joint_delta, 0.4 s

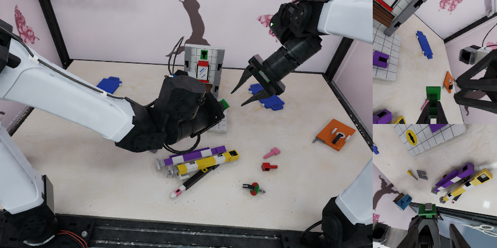R joints 17 94 83 -69 -38 50, 283 -112 195, -4 63 -78, -51 -68 -52, 38. L joints -63 89 42 29 -24 -64, 262 -62 171, 75 -59 -29, -15 -59 79, 9. Camera -193 5 543, 72 2 -69, 5 -100 3

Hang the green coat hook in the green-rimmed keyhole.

R495493509500489497501 L500500500500500500491
